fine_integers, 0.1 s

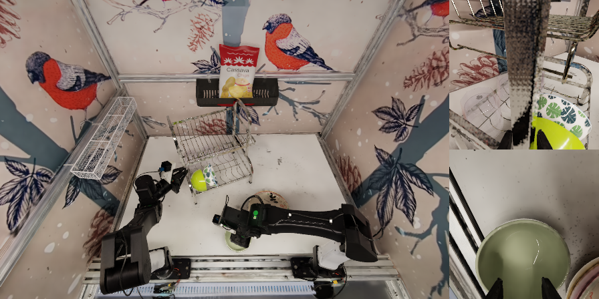R 103 14 110, 11 19 -98, 94 -34 4, 32. L 346 244 202, 77 -63 -10, -63 -78 2, 21. Camera -111 62 898, 64 0 -77, -1 -100 -1
10320,1392,10983,-24824,-17431,-3047,3186,34571,24424,20171,19290,-6658,17292,2092

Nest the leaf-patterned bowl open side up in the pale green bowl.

13926,3042,12870,-22637,-16090,-5130,3248,34559,24453,20163,19290,-6658,17292,0
